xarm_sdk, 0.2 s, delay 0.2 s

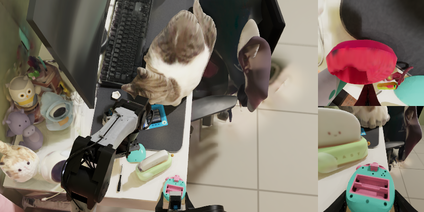R 158 -51 13, 95 -11 -30, -12 -99 0, 69. L 301 122 33, -11 35 -93, 25 -89 -37, 2. Camera -115 27 1219, 43 -5 -90, -11 -99 0
right.set_servo_cartesian([158.2, -50.9, 12.9, -179.6, -72.3, -7.1])
right.set_gripper_position(616)
left.set_servo_cartesian([301.1, 121.5, 32.9, -158.2, 0.8, 15.9])
left.set_gripper_position(20)

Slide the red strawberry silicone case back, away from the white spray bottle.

right.set_servo_cartesian([158.0, -50.6, 13.0, -179.8, -72.3, -7.0])
right.set_gripper_position(565)
left.set_servo_cartesian([308.4, 129.8, 28.7, -156.2, 1.3, 15.3])
left.set_gripper_position(17)
